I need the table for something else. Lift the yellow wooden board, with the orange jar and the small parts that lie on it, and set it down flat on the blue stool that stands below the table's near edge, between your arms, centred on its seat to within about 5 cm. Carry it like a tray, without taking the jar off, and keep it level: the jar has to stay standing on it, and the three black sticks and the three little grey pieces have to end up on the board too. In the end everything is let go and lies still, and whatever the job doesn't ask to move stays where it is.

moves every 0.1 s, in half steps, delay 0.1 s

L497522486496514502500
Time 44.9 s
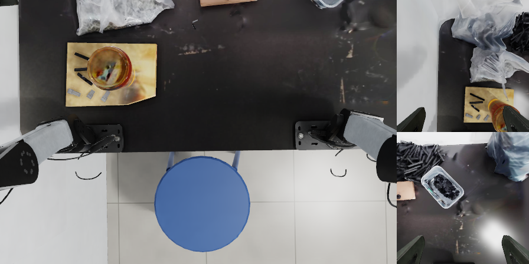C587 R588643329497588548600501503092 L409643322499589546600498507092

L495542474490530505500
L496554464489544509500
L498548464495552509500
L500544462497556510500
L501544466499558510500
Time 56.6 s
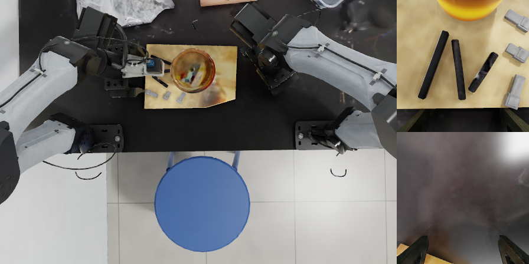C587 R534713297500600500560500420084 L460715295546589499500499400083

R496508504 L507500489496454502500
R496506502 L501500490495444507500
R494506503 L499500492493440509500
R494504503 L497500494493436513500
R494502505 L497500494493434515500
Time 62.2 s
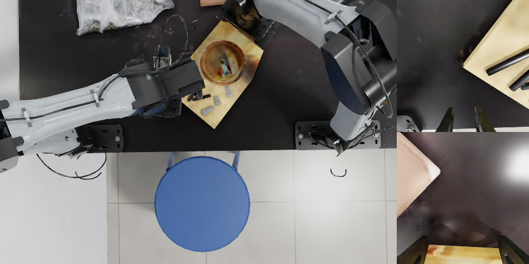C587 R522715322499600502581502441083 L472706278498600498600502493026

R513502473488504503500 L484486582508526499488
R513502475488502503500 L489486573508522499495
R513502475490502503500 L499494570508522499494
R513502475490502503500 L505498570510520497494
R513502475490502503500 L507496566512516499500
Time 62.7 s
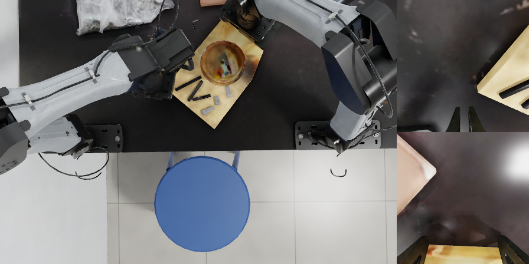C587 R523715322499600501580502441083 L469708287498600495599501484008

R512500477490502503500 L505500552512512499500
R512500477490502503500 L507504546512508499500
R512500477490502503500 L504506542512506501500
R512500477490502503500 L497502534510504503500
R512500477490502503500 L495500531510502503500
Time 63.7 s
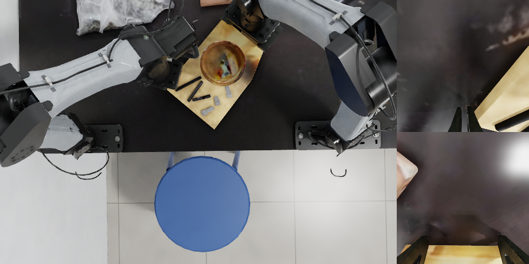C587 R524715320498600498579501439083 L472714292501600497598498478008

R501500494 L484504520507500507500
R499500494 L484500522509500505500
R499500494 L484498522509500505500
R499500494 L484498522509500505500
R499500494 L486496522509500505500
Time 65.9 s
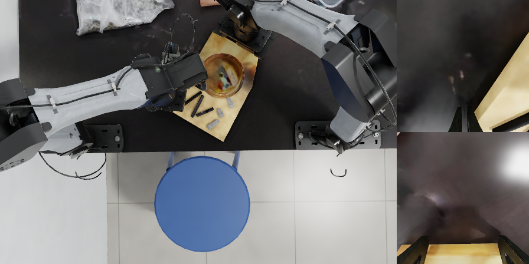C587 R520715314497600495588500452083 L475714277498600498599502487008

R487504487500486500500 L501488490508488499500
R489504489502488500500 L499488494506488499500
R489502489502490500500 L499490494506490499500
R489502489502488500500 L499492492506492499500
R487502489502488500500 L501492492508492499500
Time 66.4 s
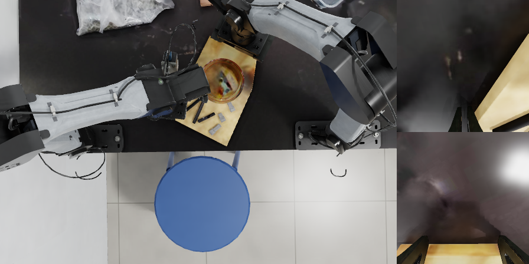C587 R519715312497600495590500457083 L475715273497600497600503492008

R487502489502488500500 L503492492508492497500
R489502491502490500500 L504490498508494497500
R491502493502492500500 L502490504508494497500
R493502495502494500500 L501490508508496497500
R494502497 L501490508508498497500
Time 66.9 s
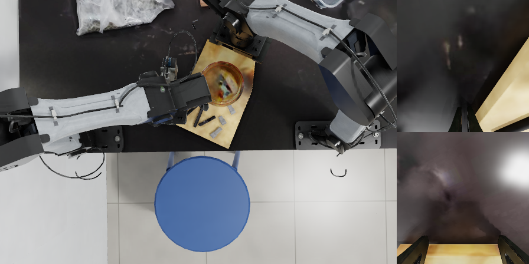C587 R518715311497600494592501461083 L475715271496600497600504495008

R494502497 L501490510508498497500
R494502497 L501490510508498497500
R494502497 L501490510508500497500
R494502497 L501490510508500497500
R494502497 L501490510508500497500
R496502500 L501490508508500497500
R496502502 L501490508508500497500
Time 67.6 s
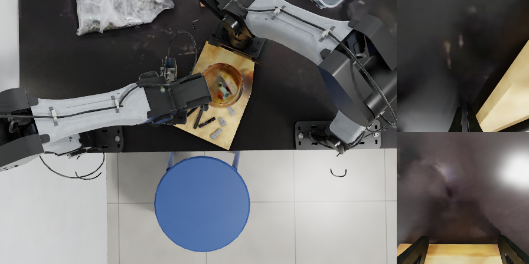C587 R518715310497600494593501462083 L475715271497600497600503495008

R498500502 L501490508506498497500
L501492510506498497500
L501492510506498497500
L501492510506498497500
L501492510506498497500
L501492510506498497500
L499494510
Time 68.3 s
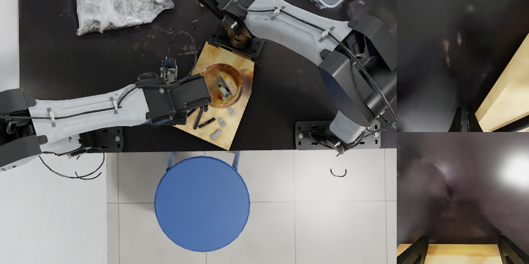C587 R518715310497600494593501463083 L476714271498600498600502495008

L499496508
L499498506
L497498506
L497498506
L499498506
L497500506
L497500506
L497500506
L499500506
L499500506
L499500506
L498500504
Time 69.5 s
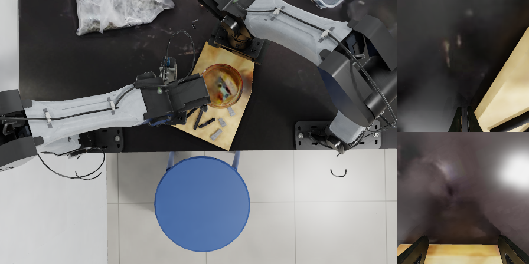C587 R518715310497600495593501463083 L476714271498600499600501496008

L498500504
R489502491498494500500 L502502480502496502500
R478502478498486500500 L506504457502492502500
R467502467498476500500 L512504436502486500500
R460502458496470502500 L517504430502480500500
R459502454494468503500 L519502428502478500500
R461502452494468503500 L519502428500476500500
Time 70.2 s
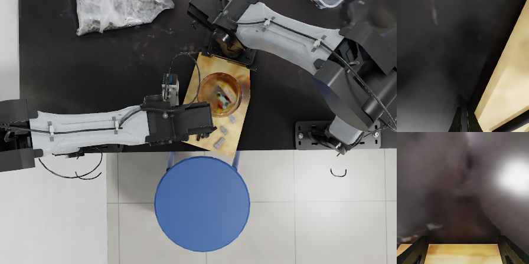C587 R513715304498600496597501476083 L478715259498600500600502498008

R460502446492468501500 L519502430500474500500
R462504442492468501500 L519502430500474500500
R466504441492472501500 L521500432500478500500
R470504443492474501500 L523498433500480500500
R474504444492478499500 L509488447500484500500
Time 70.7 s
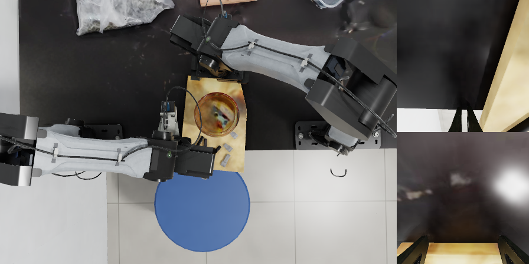C587 R506714293499600495600501496083 L479715245498600501600502508008

R478504444492482499500 L494478460500486502500
R482504446492486499500 L493464469499492490510
R485506447492488499500 L501450470497500474509
R489506455492492499500 L500454482502504464517
R492506459492496499500 L484474502510506465513
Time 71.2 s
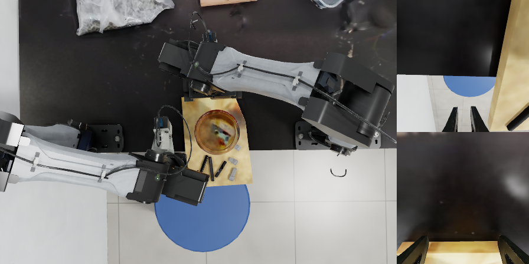C587 R502714283499600493600501509083 L478709237509600500599491509023

R497502486494500499500 L485490512514506464522
R501500510494502499500 L491494515516508462517
R507490525496502498500 L501494514516508462524
R512480535498500498500 L506496516516508462517
R518464538504496502500 L510498517516508462524
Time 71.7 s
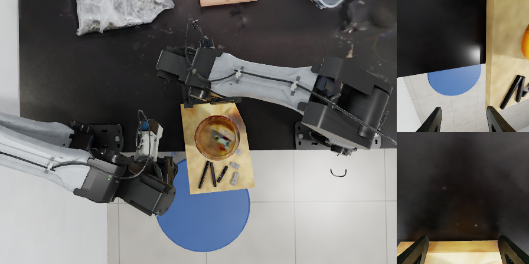C587 R505714282502600491599499512083 L477707237537593503593463502062

R518446542509492507500 L510500519516506462516
R530430539513488511500 L506500518516504476507
R544426538515484511500 L502502516513502489500
R561432530515482507500 L503500510512502497500
R573442525514480503500 L501500506508502499500
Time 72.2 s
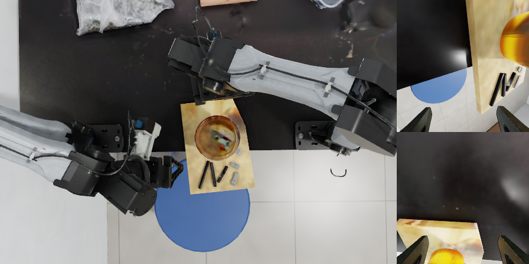C587 R510704284499600492598503521083 L478707239552585505585448499078

R555462525512486501500 L500500504508504499500
R542468522510476501500 L500502504506504501500
R540470516508466499500 L500502504506504501500
R545466509508458499500 L500502504506504501500
R541464510508454501500 L500502504506502501500
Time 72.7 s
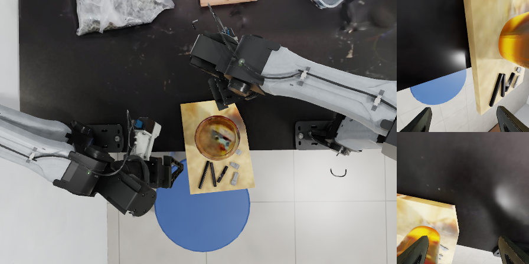C587 R520696283499600494592504538083 L478706239553585506585447498078

R539468506508452501500 L500502504506502501500
R537472504508450499500 L500502504
R534474501508450499500 L500502504
R532476497508450501500
R531478491506448501500 L500502504
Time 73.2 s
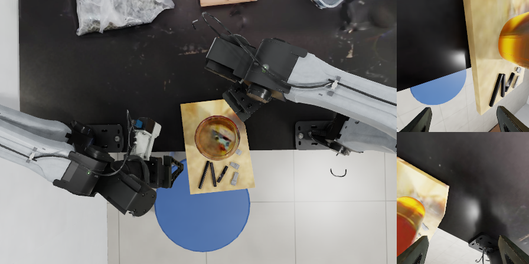C587 R527689280499600494573505568083 L478706239553585506585447498078

R529480487506446499500
R525482487506446499500 L500502504
R523484486506448499500
R523486486506448501500
R522486484506448501500
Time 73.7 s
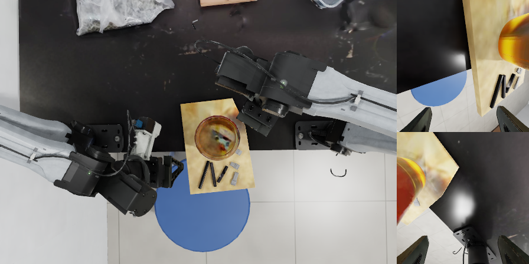C587 R531686274499600494545506589083 L478707240553585508585448496078

R520488484506448499500
R518490482506450499500
R516492482506450499500
R516490482504450500500
R514490484504450502500
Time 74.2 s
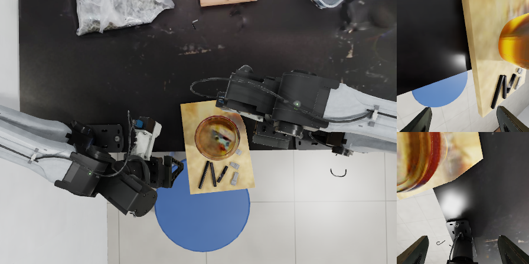C587 R534684268500600494515506599083 L478707240552585508585448495078

R512492483504450502500
R510494481504450502500
R510494481504450500500
R510496483504452500500
R510496483504452500500
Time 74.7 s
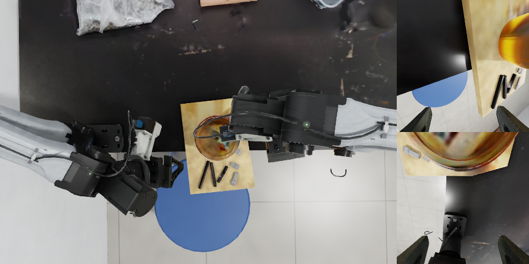C587 R536682262501600494476506597083 L478707240552585508585448495078

R508496483504450502500
R508496483504450502500
R509498485504450502500
R507498485504452500500
R507500485504452500500
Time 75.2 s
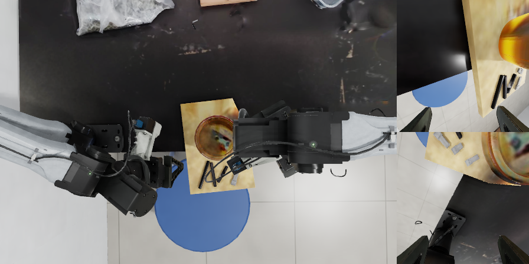C587 R537681256501600495444505583083 L478707240552585508585448495078

R505500485504452500500
R503500486504452502500
R503500486504450502500
R505500489511458511500
R505500491518466522500
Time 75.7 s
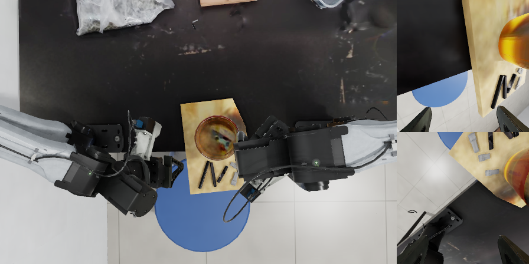C587 R538682251502600495422505562083 L478707240552585508585448495078

R502500496521476532500
R494500499524482538500
R488504503524488538500
R484508504522492538500
R480514504522492538500
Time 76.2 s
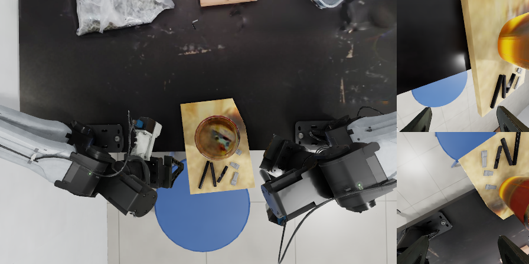C587 R539683245479598503409479537083 L478707240552585508585448495078

R478516502522490540500
R474520501524490540500
R472522501524490540500
R472526501524492540500
R472526501522492542500
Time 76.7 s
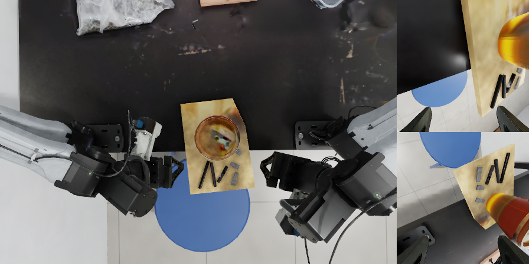C587 R537690240457590508411456515083 L478707240552585508585448496078

R475512509515500533500
R475508511513502533500
R475506507509500533500
R479512506509498533500
R481502510509504525500
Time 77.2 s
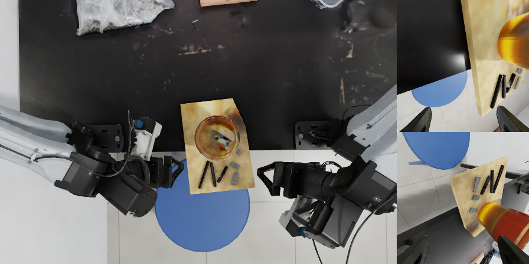C587 R536695239443581509419442503083 L478707240552585508585448496078

R481498510506504523495
R481498508504504524495
R485506510506502523500
R485504510506502523500
R485502508507502525500
